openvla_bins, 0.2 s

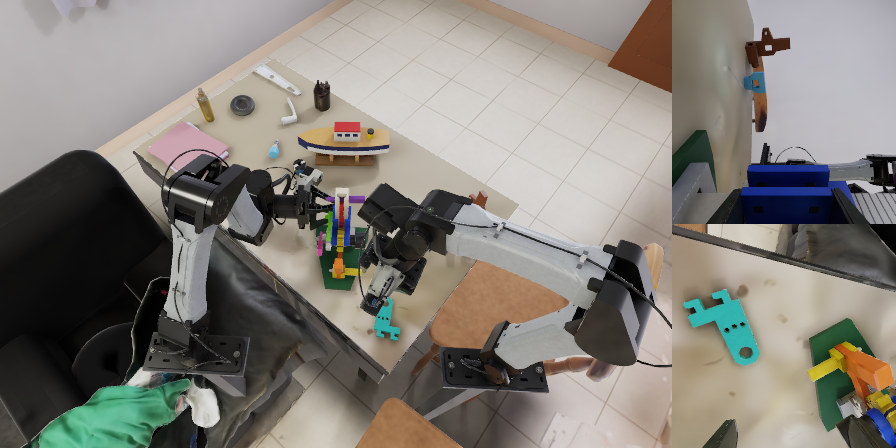R 88 104 775, -24 49 84, -86 -52 5, 65. L 0 -34 925, 100 6 -3, 0 -50 -87, 49. Camera 857, -1 -53 -85

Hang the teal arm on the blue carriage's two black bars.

134 138 141 127 135 103 183 128 128 128 128 128 128 19
